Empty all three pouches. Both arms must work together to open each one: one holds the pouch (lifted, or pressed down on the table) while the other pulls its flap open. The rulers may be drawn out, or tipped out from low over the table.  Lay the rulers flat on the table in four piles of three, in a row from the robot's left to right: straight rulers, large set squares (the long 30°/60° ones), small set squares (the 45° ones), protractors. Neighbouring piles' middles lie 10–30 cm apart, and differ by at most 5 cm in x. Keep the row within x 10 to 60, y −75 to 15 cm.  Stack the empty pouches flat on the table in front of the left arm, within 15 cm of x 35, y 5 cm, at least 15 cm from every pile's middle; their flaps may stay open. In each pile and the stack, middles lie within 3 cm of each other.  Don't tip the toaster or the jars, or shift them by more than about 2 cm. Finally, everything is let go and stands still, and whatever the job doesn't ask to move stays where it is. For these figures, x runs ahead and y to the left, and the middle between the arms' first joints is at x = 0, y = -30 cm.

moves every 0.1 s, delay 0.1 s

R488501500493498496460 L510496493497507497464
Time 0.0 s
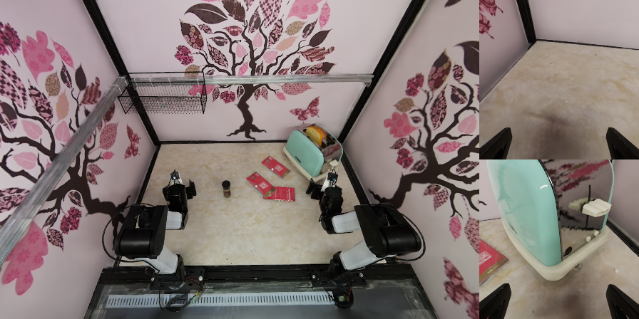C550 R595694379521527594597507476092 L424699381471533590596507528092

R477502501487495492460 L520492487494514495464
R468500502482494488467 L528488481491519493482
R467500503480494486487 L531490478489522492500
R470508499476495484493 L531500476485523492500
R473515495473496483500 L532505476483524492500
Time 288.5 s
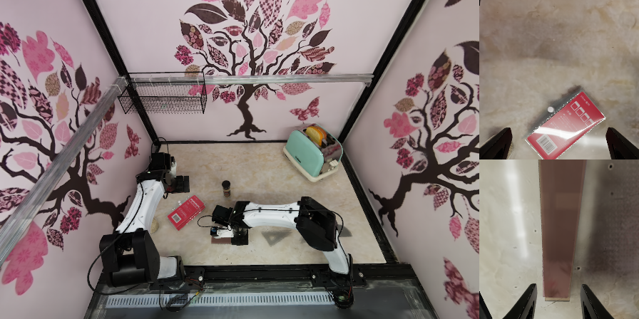C550 R493718320499600502502498600043 L428684366495588547600501509092

R501508496
R499502498
hold
hold
hold
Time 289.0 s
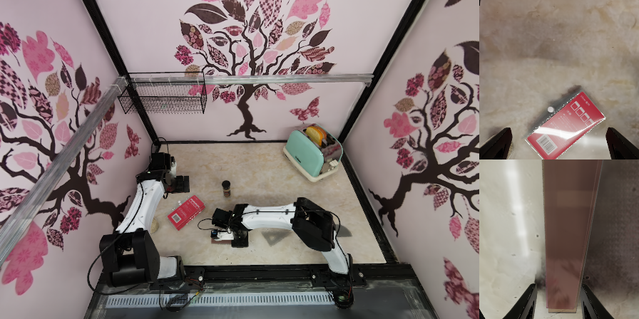C550 R494721319501600502502498600043 L428684366495588547600501509092

hold
R500491500
R500482500
R510472508500497500537
R518463516500495500537
R528466524501492501519
R534471531501490502500
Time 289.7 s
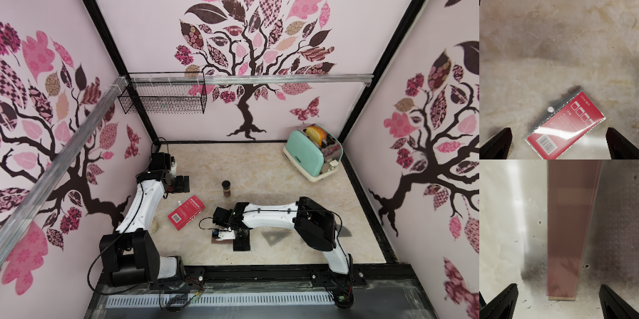C550 R497718320502600501500499600079 L428684366495588547600501509092

R538482530501488501500
R540490528500486500500
R538493527501485500500
R535491528501485502500
R532489530502486503500
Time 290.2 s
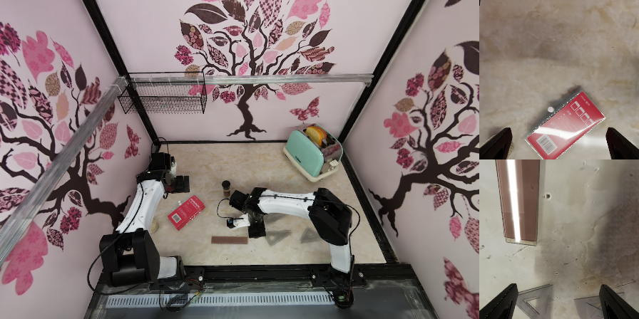C550 R512715331504600500490501599079 L428684366495588547600501509092

R531488531503487504500
R531490530503487503500
R531490529502487503500
R528491526502488502500
R525491522502489502500
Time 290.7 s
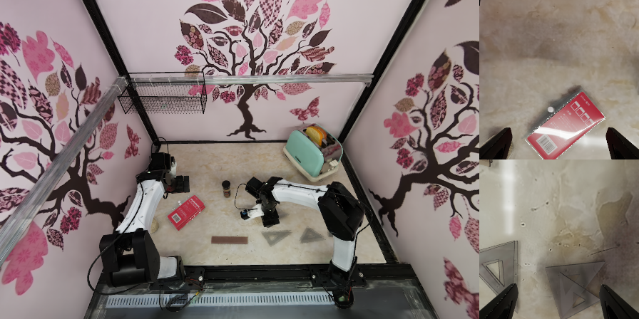C550 R524715341502600500480501598079 L428684366495588547600501509092

R521491517502490502500
R517490514502491502500
R514490512503493502500
R512490510503494502500
R511490509502495502500
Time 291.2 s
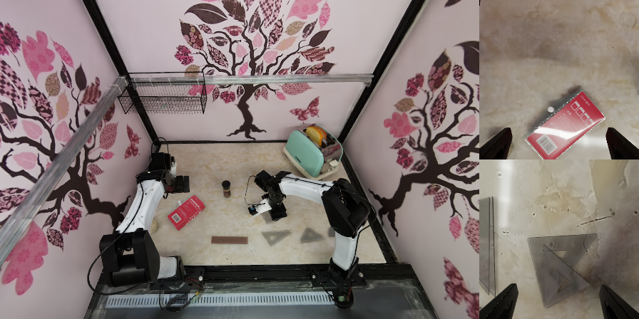C550 R532715348502600500472501596079 L428684366495588547600501509092

R510490509502496501500
R510491509502496501500
R510491508502497501500
R509491508502497501500
R507491506502498501500
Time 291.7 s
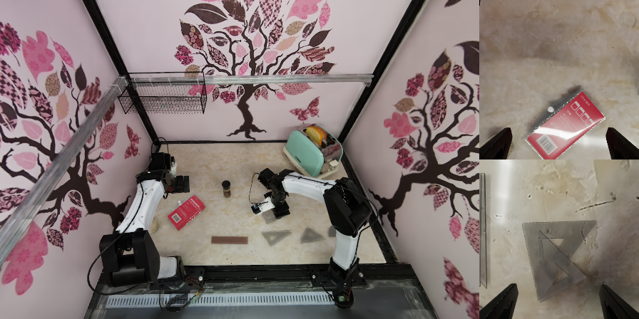C550 R535715350502600500469501595079 L428684366495588547600501509092

R505491505502498501500
R503491504502498501500
R503491503
R503491504
R503491503
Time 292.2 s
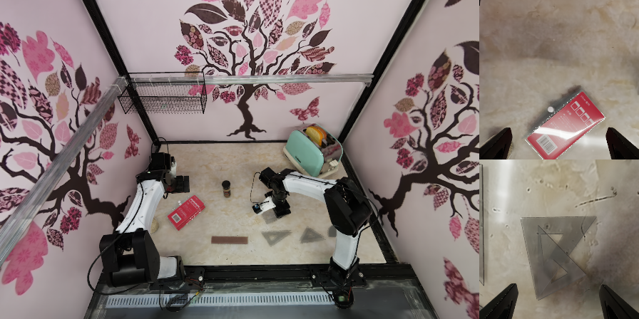C550 R536715351501600500467500594079 L428684366495588547600501509092

R503491503
R502493502
R502496500
R502499499
hold
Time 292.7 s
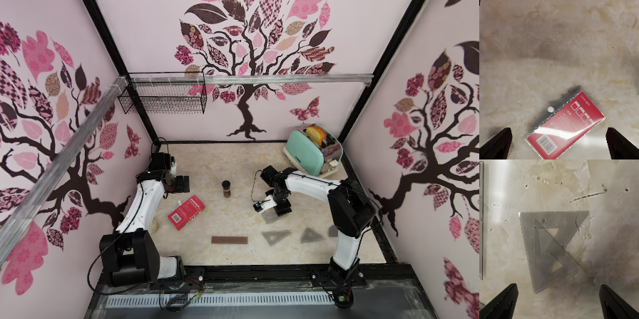C550 R536712352500600502467498594079 L428684366495588547600501509092

hold
hold
hold
hold
hold
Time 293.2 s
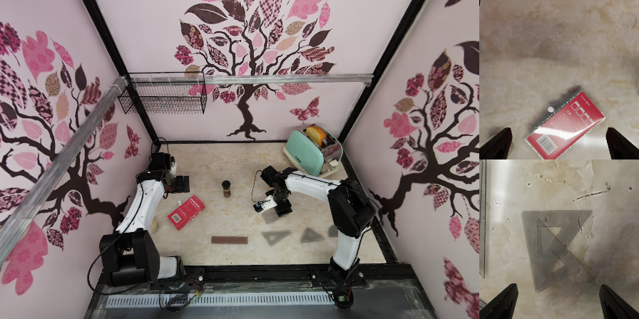C550 R536712352501600502466499594079 L428684366495588547600501509092

hold
R500507501500502500500
R501513501500504500500
R502519501500505500500
R503525501500506500500
R502526502500506500500
R501526502500506500500
R500524502500504500500
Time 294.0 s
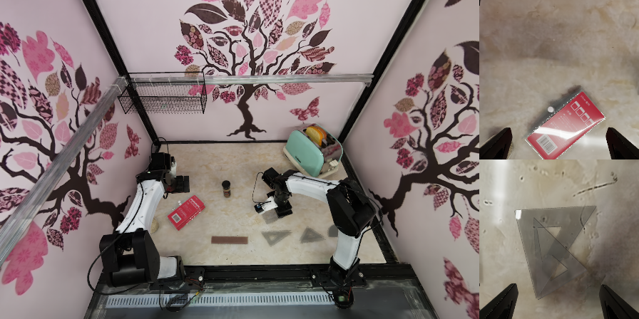C550 R538716352500600502471498596079 L428684366495588547600501509092

R499522501499503500500
R499520501
R499520500
R500518499
R500516498
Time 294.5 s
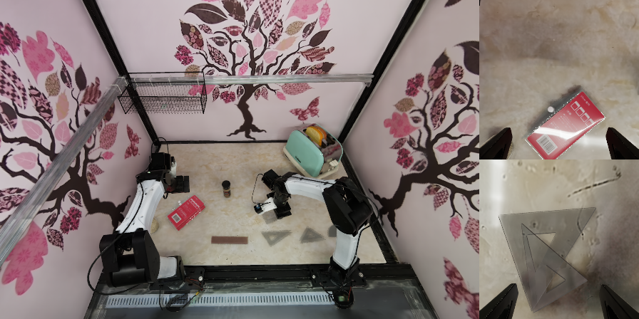C550 R537720353500600503472497596079 L428684366495588547600501509092

R500514498
R501513498
R501513497498502499495
R501513497498502499495
R501511497498501499492
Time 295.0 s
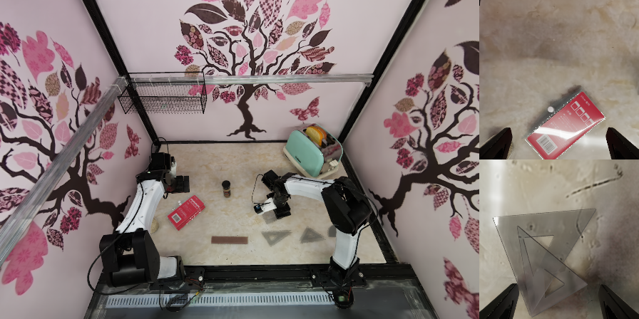C550 R537721353500600503473497596076 L428684366495588547600501509092

R500506499499501500492
R499506500500500500492
R499505500500500500492
R500505501500500500492
R499504502501500500492
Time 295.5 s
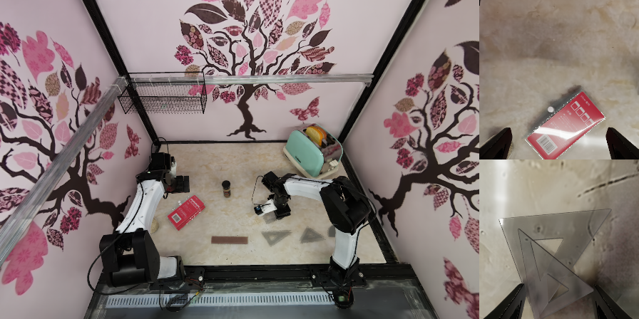C550 R538722351501600500474500597062 L428684366495588547600501509092

R499504503501500500492
R499504503501500500492
R499504503501500500492
R499504503501500500495
R499504503501500500495
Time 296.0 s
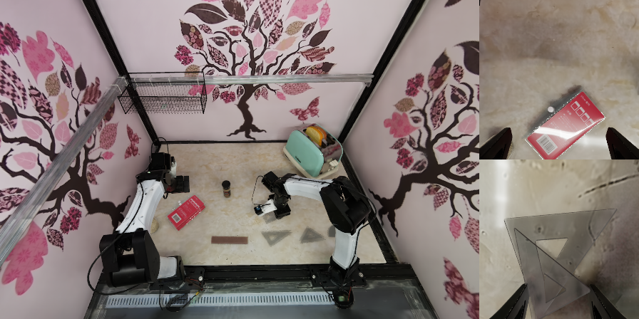C550 R538722351501600500474500597057 L428684366495588547600501509092

R499496503501500500506
R499487503
R499479503
R498471504
R498472504
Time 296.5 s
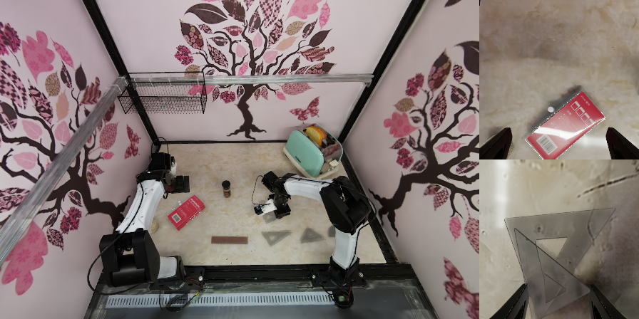C550 R538722351501600500474500597057 L428684366495588547600501509092

R500476502
R501480501
R501480501
R500480502
R499480502503499501500
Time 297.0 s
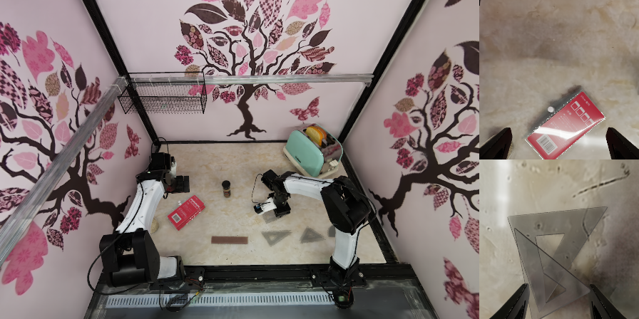C550 R538720351501600499474501597057 L428684366495588547600501509092

R499482503503499501500
R499488502
R500495501
hold
R500502499
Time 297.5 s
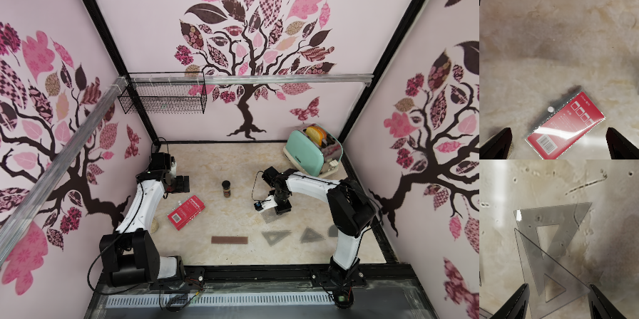C550 R538715352500600502474498597057 L428684366495588547600501509092

R499502500
R499502500
R499502500
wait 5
R509501494500501500500
R517500488500502500500
R529498479500503500500
R535493477501504501500
